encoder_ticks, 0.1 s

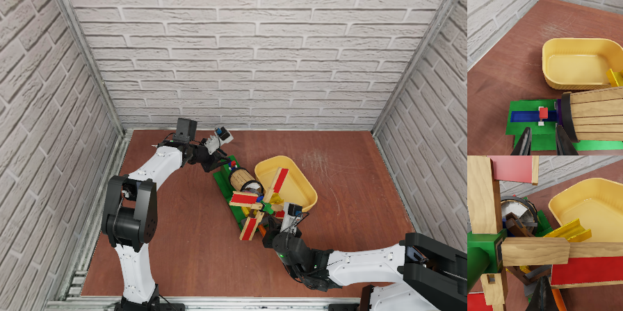R joints 65 82 25 28 45 47, 250 -51 122, 90 26 -36, 11 -91 -40, 0. L joints -12 111 86 -25 41 38, 458 97 169, 34 -74 -59, -91 -42 0, 23. Camera -131 70 901, 63 0 -77, 0 -100 0
2791,2984,2330,2368,2561,2577,0,1915,3313,3024,1765,2510,2485,23

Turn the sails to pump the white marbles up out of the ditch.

2714,2902,2292,2356,2478,2513,0,1915,3313,3024,1765,2510,2485,23
